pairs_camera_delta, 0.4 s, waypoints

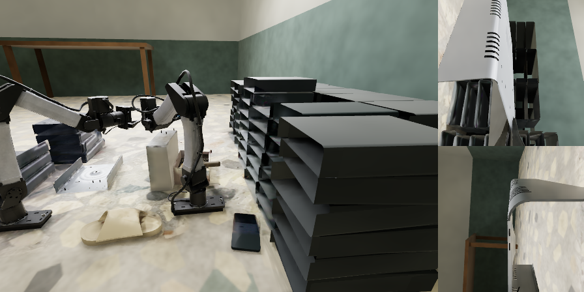R -258 -165 1081, 26 -31 91, 8 95 30, 3. L -391 -148 1022, 50 -27 82, 3 -94 -33, 51. Camera 514, 0 -93 -36

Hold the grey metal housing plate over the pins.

R: position x=-3 y=-9 z=-7 rotation rx=+2.1 ry=-1.6 rz=+2.8 grip=-3 | L: position x=+2 y=-7 z=+0 rotation rx=+0.6 ry=+0.0 rz=-1.2 grip=-1
